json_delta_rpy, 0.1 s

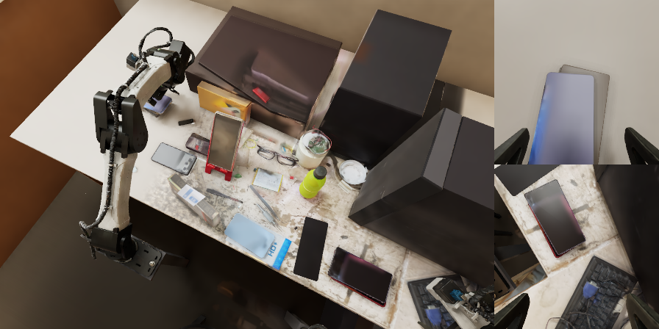R 189 -422 191, 29 26 -92, 86 -49 13, 93. L 485 533 78, -4 76 -64, 100 5 0, 93. Camera 84 -32 794, 36 17 -92, 42 -91 0

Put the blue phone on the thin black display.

{"right": {"grip": 1.00}, "left": {"position": {"x": 0.0, "y": 1.0, "z": 0.2}, "rotation": {"roll": 0.1, "pitch": -0.1, "yaw": 0.2}, "grip": 1.00}}
